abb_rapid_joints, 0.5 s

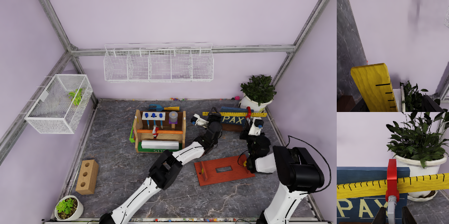R joints -5 112 35 76 2 2, 472 -351 129, 99 -12 -1, -12 -99 0, 18. L joints -49 163 136 27 -39 -89, 551 -176 118, 98 -19 -3, 2 -3 100, 59. Camera -60 60 872, 64 1 -77, 0 -100 -2
T_ROB_R: MoveAbsJ [-4.7,111.8,34.7,76.3,1.5,1.6], vmax, fine, tool0;
T_ROB_R: g_MoveTo 18.5;
T_ROB_L: MoveAbsJ [-49.4,163.2,135.5,26.5,-38.8,-89.1], vmax, fine, tool0;
T_ROB_L: g_MoveTo 58.9;

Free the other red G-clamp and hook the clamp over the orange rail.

T_ROB_R: MoveAbsJ [-4.7,111.8,34.7,76.4,1.5,1.6], vmax, fine, tool0;
T_ROB_R: g_MoveTo 17.2;
T_ROB_L: MoveAbsJ [-49.7,163.0,136.0,27.4,-39.5,-89.6], vmax, fine, tool0;
T_ROB_L: g_MoveTo 59.7;
